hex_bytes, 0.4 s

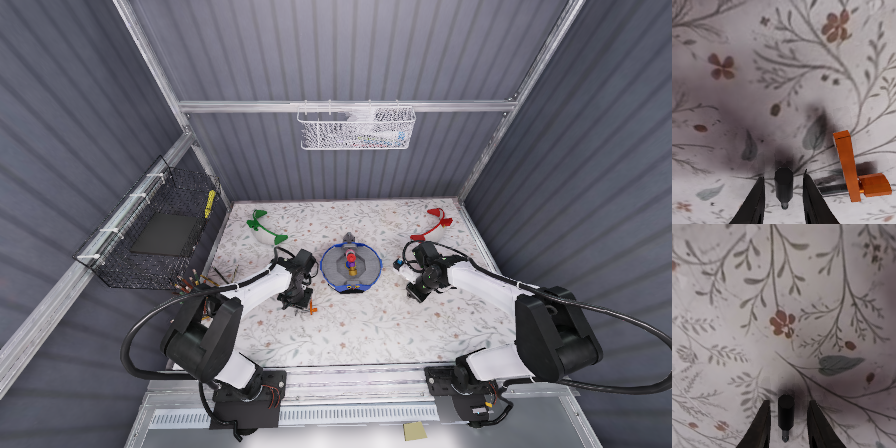R 267 771 322, -13 98 13, 74 1 68, 26. L -137 774 283, 0 100 1, 97 0 -26, 24. Camera 792, -1 77 64, 100 1 0

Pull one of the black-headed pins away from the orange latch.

7F87FC804800800800B848028067FE800800800BA8
